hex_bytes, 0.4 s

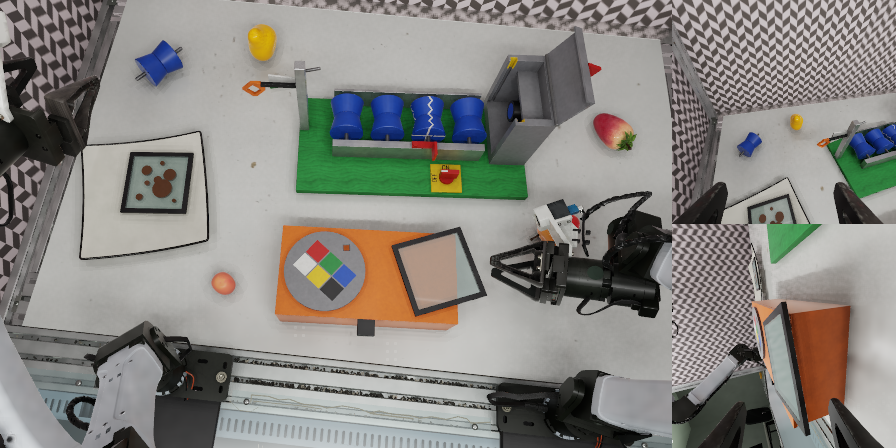R 252 700 181, -92 33 21, 32 94 -8, 57. L -289 435 318, 29 32 90, 95 0 -30, 70. Camera 799, 1 94 33, 100 -1 0

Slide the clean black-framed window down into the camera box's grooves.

85985D8D67FC88E82E63B8008008008008008003EA
